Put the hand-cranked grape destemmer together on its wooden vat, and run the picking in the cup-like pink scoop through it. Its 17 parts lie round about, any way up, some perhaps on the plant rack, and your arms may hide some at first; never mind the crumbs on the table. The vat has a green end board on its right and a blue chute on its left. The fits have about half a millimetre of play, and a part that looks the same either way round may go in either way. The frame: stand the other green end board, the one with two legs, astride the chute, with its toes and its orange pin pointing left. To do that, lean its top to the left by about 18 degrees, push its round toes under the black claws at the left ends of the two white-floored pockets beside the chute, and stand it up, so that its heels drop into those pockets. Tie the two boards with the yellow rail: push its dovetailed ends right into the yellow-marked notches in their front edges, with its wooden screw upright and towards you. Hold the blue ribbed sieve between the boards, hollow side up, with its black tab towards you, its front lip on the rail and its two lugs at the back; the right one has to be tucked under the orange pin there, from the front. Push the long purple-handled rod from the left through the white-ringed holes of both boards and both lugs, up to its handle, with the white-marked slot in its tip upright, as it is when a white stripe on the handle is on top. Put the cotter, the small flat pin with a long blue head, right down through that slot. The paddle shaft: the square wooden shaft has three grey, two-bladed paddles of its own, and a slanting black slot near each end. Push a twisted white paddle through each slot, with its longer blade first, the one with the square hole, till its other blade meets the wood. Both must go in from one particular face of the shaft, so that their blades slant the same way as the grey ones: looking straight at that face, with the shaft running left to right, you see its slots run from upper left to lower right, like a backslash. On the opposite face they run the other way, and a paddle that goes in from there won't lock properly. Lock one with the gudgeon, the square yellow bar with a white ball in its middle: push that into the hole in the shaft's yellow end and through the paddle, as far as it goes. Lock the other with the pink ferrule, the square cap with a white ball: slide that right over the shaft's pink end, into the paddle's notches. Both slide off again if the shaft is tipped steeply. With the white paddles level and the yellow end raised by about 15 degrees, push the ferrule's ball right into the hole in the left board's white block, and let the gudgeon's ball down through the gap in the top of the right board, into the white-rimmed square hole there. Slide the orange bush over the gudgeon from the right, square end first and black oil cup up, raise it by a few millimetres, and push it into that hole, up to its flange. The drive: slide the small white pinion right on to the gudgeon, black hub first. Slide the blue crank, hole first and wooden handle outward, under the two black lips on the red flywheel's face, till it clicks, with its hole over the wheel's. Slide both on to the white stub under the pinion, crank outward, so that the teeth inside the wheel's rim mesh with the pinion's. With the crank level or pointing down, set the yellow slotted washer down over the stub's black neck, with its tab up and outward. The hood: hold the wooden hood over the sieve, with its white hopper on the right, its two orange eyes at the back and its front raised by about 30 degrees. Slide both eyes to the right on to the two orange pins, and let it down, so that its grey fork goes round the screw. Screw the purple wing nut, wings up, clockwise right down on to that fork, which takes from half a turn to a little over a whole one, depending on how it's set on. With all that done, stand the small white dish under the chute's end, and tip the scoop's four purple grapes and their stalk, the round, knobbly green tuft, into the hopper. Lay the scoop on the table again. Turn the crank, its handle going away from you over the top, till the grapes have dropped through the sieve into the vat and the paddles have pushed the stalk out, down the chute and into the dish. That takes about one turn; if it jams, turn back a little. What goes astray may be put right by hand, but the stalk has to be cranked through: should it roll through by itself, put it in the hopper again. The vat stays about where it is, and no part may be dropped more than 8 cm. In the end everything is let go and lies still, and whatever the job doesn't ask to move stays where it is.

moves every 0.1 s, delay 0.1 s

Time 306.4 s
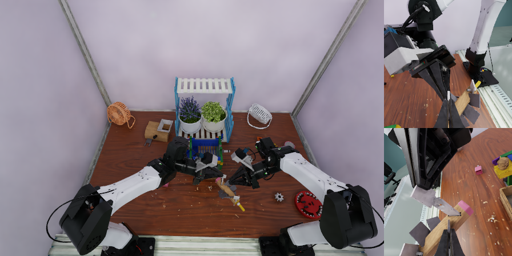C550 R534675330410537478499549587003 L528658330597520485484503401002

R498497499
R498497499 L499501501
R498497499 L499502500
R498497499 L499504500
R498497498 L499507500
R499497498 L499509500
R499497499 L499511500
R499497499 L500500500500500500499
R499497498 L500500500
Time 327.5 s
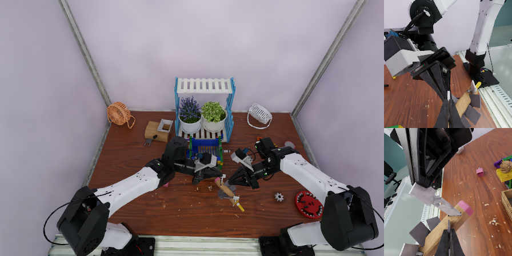C550 R533674330409536477497548588003 L527656329597519485484505401002

L499504500
L499504500
L499504500
L499504500
L499503500
L500503501
L500503501
L500503499
L501502498
L502502498
L502501499
L503501498
L503501498
L503501498
L503501498497500501499
L503501498496500501499
L502501499496499501499
L502501498496499501499
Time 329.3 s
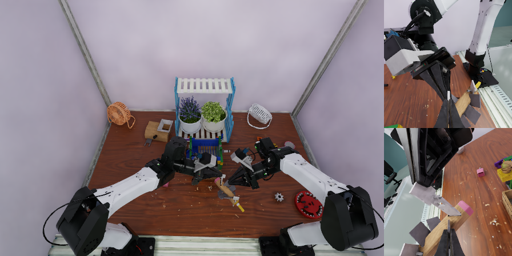C550 R533674329409535477497548588003 L527656329597519485484505401002

L502501498496499501499
L502501498496500501499
L502501498496500501499
L502502498496500501499
L502502498496500501499
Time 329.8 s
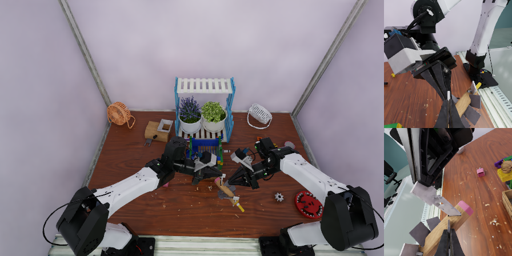C550 R533674329409535477497548588003 L527656329597519486486502401002

L502502497496500501499
L502502497497501501499
L502502497497501501499
L502502497
L501502497
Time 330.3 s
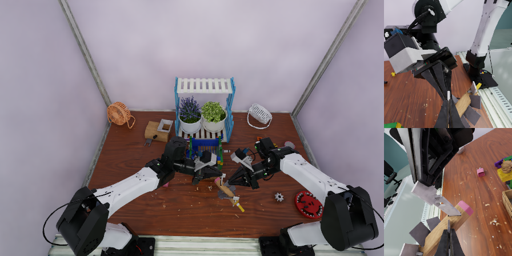C550 R533674329409535477497548587003 L527656330597519487486500401002

L501502498
L501502498
L501502497
L501502498
L501502498
L501501498
L501501498
L501500498
L501500498
L501499498
L501498498
L501498498
L501498498
L501497498
L501498498
L501498498
L501498498
L501498498
L501498498
L501498498
L501498498
L502498498
L502497498
L502497498
L502497498
L502496498
L502496498
L503496498
L503496498
